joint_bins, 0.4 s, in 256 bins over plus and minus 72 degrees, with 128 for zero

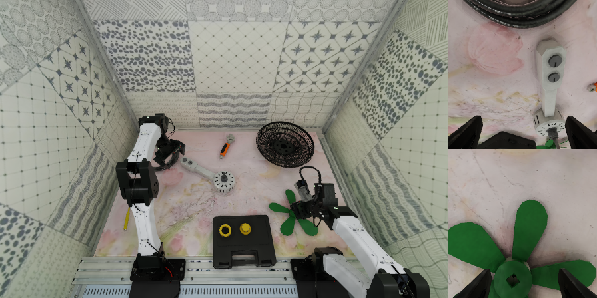R joints 0 55 26 -30 -9 -17, 237 -275 63, 50 16 -85, 33 -94 2, 71. L joints 2 124 119 -84 12 -48, 424 285 134, 2 -21 -98, 77 -63 15, 91. Camera -109 61 875, 63 -1 -78, 0 -100 1

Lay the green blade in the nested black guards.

131 125 122 131 128 130 198 128 128 128 128 128 128 255
